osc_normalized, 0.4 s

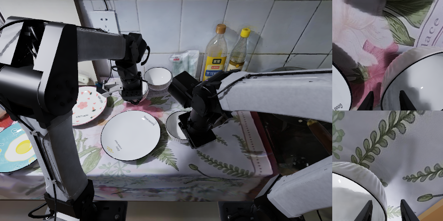R 206 -59 49, 14 8 -99, -89 -42 -16, 40. L 380 133 52, 19 1 -98, 98 8 19, 37. Camera -88 14 544, 64 1 -77, 0 -100 -1

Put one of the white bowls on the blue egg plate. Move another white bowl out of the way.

[-0.001, 0.004, 0.001, 0.009, 0.003, 0.011, 0.45, -0.002, -0.002, -0.002, -0.007, 0.002, 0.000, 0.54]
